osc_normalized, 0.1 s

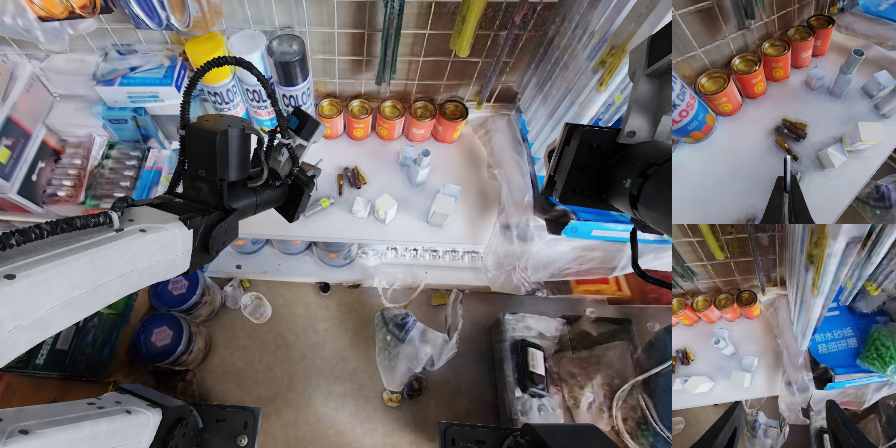R 302 -235 254, 75 -11 -65, -13 -99 1, 60. L 374 73 108, 67 -53 -53, -64 -76 -5, 3. Camera 56 0 549, 46 6 -89, 7 -100 -3

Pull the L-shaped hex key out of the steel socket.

[-0.004, -0.047, 0.062, 0.007, 0.058, 0.006, -0.29, 0.000, 0.000, 0.000, 0.000, 0.000, 0.000, 1.00]
